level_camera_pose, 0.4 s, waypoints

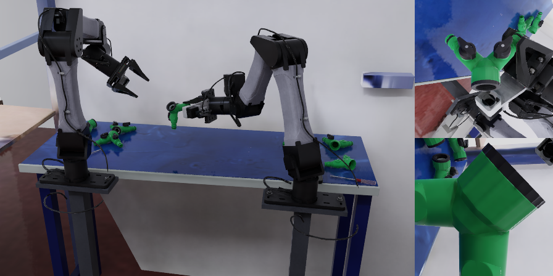R -66 467 1371, -88 16 44, -11 -99 13, 20. L -212 393 1339, 81 58 -6, 53 -70 49, 61. Camera 610, 0 39 92, 100 0 0
R484617593412516544489401513020 L447598585581558494553430549061

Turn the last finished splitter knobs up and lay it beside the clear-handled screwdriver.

R483617593412516544489401513000 L472614580583555488552432552062
